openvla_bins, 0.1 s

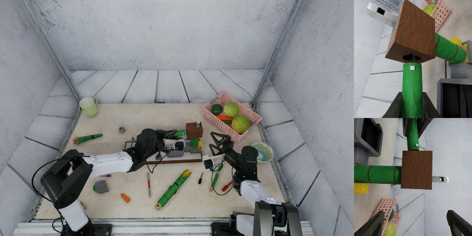R 157 100 815, -61 -55 57, -5 -70 -72, 82. L -10 75 859, 67 -35 65, 16 93 34, 25. Camera 881, 0 -65 -76

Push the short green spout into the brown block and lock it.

128 128 128 128 128 128 227 129 128 128 128 131 125 1
